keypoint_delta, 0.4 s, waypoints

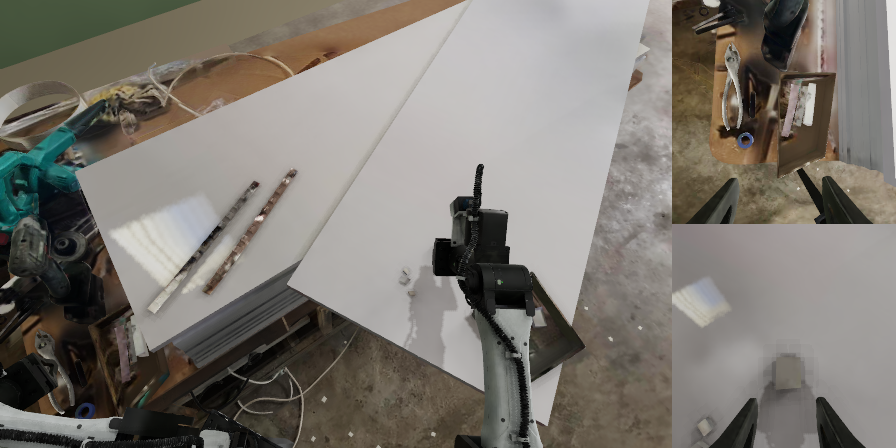R 231 696 344, -1 79 61, 100 1 0, 42. L -519 692 99, -22 86 46, 82 -10 57, 59. Camera 970, 0 86 50, 100 0 0

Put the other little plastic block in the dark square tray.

R499534530496500500505499500 L498503501500502496508503501
